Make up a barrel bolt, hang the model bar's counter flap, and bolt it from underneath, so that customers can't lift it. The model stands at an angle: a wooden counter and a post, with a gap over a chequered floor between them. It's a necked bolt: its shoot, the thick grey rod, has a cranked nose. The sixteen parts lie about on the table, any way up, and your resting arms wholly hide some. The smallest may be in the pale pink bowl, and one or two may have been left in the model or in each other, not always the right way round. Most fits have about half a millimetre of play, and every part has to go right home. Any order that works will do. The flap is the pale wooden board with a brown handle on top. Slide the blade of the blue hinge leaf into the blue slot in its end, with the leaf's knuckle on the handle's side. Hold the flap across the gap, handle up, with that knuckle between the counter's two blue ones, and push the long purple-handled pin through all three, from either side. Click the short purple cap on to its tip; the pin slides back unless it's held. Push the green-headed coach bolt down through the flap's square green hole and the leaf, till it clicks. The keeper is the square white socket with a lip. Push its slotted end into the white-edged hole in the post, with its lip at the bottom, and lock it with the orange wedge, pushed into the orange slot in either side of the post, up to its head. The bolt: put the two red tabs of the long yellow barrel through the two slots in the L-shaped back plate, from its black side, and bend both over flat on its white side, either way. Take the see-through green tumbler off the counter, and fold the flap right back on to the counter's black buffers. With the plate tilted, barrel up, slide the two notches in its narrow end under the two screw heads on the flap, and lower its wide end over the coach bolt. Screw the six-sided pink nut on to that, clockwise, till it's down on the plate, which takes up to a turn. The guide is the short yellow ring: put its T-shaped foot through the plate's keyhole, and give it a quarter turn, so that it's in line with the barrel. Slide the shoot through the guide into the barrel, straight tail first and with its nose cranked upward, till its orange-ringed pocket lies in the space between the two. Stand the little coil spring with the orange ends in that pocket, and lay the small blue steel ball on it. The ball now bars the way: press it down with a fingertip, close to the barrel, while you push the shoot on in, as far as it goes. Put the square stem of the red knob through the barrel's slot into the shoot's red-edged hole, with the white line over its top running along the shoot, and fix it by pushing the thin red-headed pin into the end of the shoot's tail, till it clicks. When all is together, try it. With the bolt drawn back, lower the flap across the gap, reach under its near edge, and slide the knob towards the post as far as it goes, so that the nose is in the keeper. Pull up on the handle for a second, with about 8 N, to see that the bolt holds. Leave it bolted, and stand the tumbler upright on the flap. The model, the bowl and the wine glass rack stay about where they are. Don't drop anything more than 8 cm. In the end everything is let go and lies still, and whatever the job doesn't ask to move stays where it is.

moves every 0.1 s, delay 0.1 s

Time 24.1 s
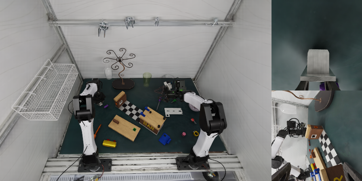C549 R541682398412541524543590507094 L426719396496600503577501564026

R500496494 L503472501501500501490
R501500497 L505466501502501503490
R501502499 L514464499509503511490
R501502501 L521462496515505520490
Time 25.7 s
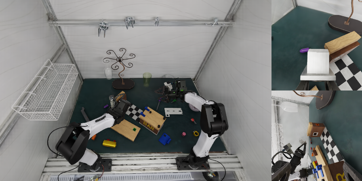C549 R541681396411540523542590506094 L462692376465554576590496544026

L548487519500497484490
L541510527488489483490
L530535524477480484490
L520550513470474486490
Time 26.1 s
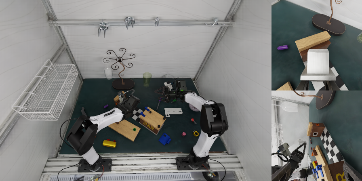C549 R541681396411540523542590506094 L480691384473560575589485544026

L506553501469469489490
L497550492470465492490
L486536488476470495490
L479521489482476498490
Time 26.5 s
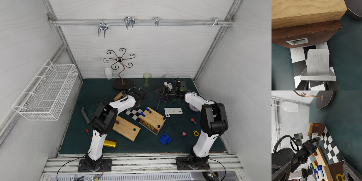C549 R541680396411540523542590507094 L486710390465582545572493569026

L479505489490485500490
L486495492496491500490
L494492493499496501490
L498491496
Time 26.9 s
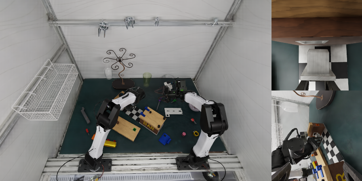C549 R541681396411540523542590506094 L482715388461587529560501580026

L498491497
L498491498
L499491499
L499491501
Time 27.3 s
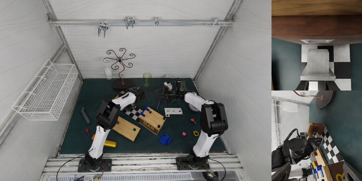C549 R541681396411540523542590506094 L481715387460587527559502581026

L499491502
L499492502
L499493502
L499494502
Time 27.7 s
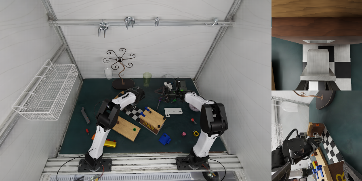C549 R541681396411540523542590506094 L481715386459587527559502581026

L500494502
L500495502
L500496501
hold
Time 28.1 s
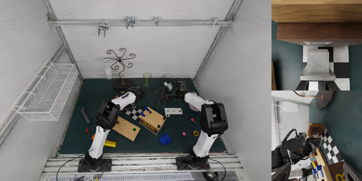C549 R541681397411540523542590506094 L481713387459587528559501581026

hold
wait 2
L500501501499499498490
L499500502498499497490
L500500502498499496490
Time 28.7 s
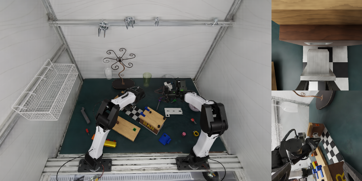C549 R541681397411540523543590506094 L481713387459587529559501581026

L500501501497499495490
L499503499496499496490
L500503498497499497490
L501503498497500497490
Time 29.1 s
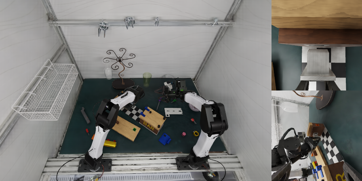C549 R541681397411540523543590506094 L481712388461588528558500582026

L501503498497500498490
L500503498498500498490
L500502499
L499502500
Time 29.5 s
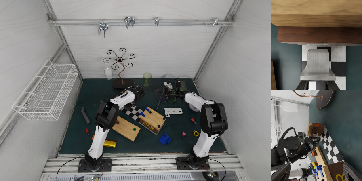C549 R541681397411540523543590506094 L481712388463589527557500582026

hold
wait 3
L498501500
L496501501
L496501501
